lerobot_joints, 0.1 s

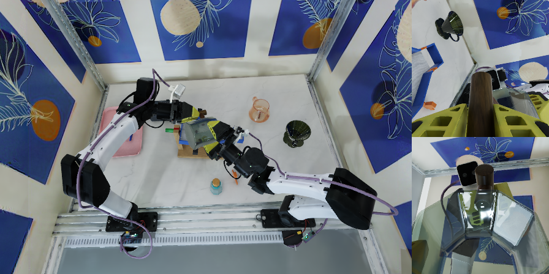R joints 57 67 25 55 12 95, 232 -11 292, 69 70 21, 5 25 -97, 93. L joints -20 88 76 -27 66 -33, 298 27 300, -2 -96 -26, -35 -24 91, 19. Camera -177 -33 935, 52 4 -86, -1 -100 -5
{"right_j1.pos": 57.5, "right_j2.pos": 67.1, "right_j3.pos": 24.6, "right_j4.pos": 55.3, "right_j5.pos": 11.7, "right_j6.pos": 95.3, "right_grip.pos": 100, "left_j1.pos": -20.4, "left_j2.pos": 88.1, "left_j3.pos": 76.4, "left_j4.pos": -27.0, "left_j5.pos": 66.1, "left_j6.pos": -32.6, "left_grip.pos": 20}

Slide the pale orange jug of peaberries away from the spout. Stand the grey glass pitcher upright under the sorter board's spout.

{"right_j1.pos": 57.5, "right_j2.pos": 67.1, "right_j3.pos": 24.6, "right_j4.pos": 55.3, "right_j5.pos": 11.7, "right_j6.pos": 95.3, "right_grip.pos": 100, "left_j1.pos": -20.5, "left_j2.pos": 87.9, "left_j3.pos": 76.0, "left_j4.pos": -26.7, "left_j5.pos": 65.2, "left_j6.pos": -33.1, "left_grip.pos": 7}
